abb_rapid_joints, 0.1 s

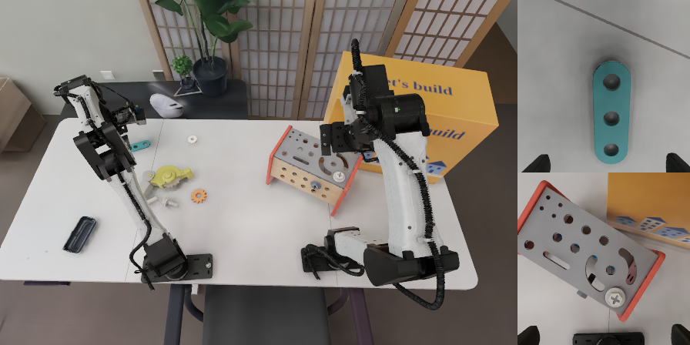R joints 4 64 91 -92 3 4, 197 -223 300, 42 -1 -91, -1 -100 1, 94. L joints 28 150 147 -89 11 101, 443 432 54, 5 -19 -98, -95 -31 1, 81. Camera -197 3 862, 51 -3 -86, -6 -100 -1
T_ROB_R: MoveAbsJ [4.0,63.9,90.9,-92.2,2.5,4.3], vmax, fine, tool0;
T_ROB_R: g_MoveTo 94.0;
T_ROB_L: MoveAbsJ [28.1,150.2,146.7,-89.3,10.8,100.5], vmax, fine, tool0;
T_ROB_L: g_MoveTo 81.3;

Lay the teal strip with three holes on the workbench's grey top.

T_ROB_L: MoveAbsJ [27.8,148.8,144.0,-87.3,10.8,100.3], vmax, fine, tool0;
T_ROB_L: g_MoveTo 80.7;
